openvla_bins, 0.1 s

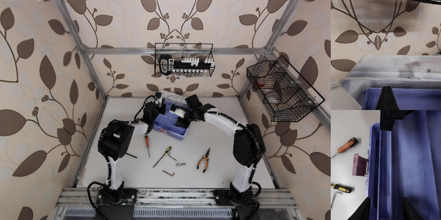R 79 71 897, -53 30 79, 43 -72 55, 46. L -13 -63 942, 43 -63 65, 90 32 -28, 0. Camera 885, -1 -64 -77

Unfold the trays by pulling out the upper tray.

128 128 128 128 128 128 127 128 128 128 128 128 128 0
